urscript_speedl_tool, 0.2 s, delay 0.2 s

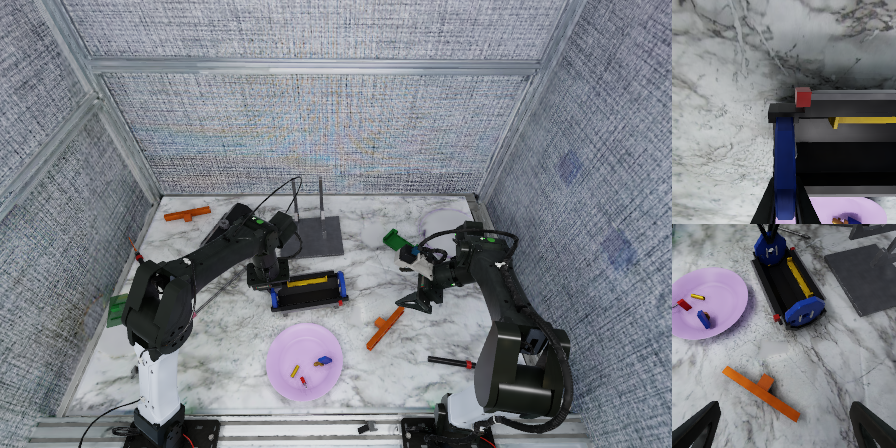R 165 716 417, -74 66 17, 22 0 98, 95. L -164 804 452, 0 100 -1, 99 0 17, 12. Camera 887, 0 76 65, 100 -1 0

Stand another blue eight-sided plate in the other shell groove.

speedl(in_tool([0.000, 0.000, 0.000, 0.00, 0.00, 0.00]), a=5) # right
rq_move(0) # right
speedl(in_tool([0.001, 0.000, -0.010, -0.01, 0.04, 0.00]), a=5) # left
rq_move(187) # left
